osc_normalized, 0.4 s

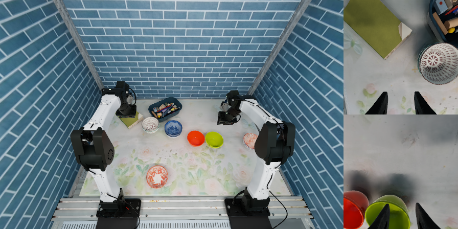R 432 -263 113, 16 14 -98, 0 -99 -15, 37. L 439 299 179, 29 0 -96, -1 -100 0, 38. Camera -55 63 796, 63 -1 -77, -1 -100 1

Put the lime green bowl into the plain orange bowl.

[-0.201, -0.027, -0.048, -0.005, -0.003, 0.003, 0.18, 0.000, 0.000, 0.000, 0.000, 0.000, 0.000, 0.18]
